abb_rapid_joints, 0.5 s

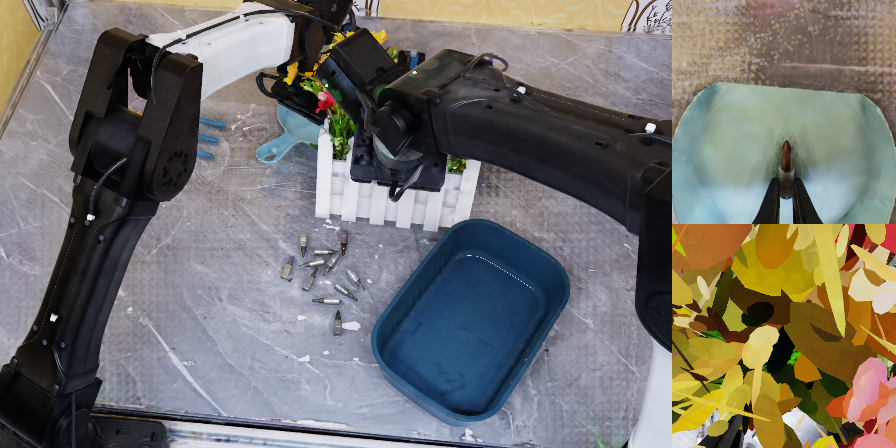R joints 46 110 87 -49 19 46, 339 -32 126, 46 -2 -89, -5 -100 0, 54. L joints -24 143 119 -47 1 5, 508 78 21, 28 -14 -95, -49 -87 -2, 10. Camera -118 -4 726, 52 5 -85, 9 -100 -1
T_ROB_R: MoveAbsJ [46.3,109.5,86.7,-48.7,19.2,45.5], vmax, fine, tool0;
T_ROB_R: g_MoveTo 53.7;
T_ROB_L: MoveAbsJ [-24.2,142.9,118.5,-47.0,0.9,5.5], vmax, fine, tool0;
T_ROB_L: g_MoveTo 9.6;

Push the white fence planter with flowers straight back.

T_ROB_R: MoveAbsJ [48.9,111.8,91.2,-53.9,18.0,49.2], vmax, fine, tool0;
T_ROB_R: g_MoveTo 24.5;
T_ROB_L: MoveAbsJ [-24.9,142.7,118.2,-46.4,2.4,5.1], vmax, fine, tool0;
T_ROB_L: g_MoveTo 0.0;
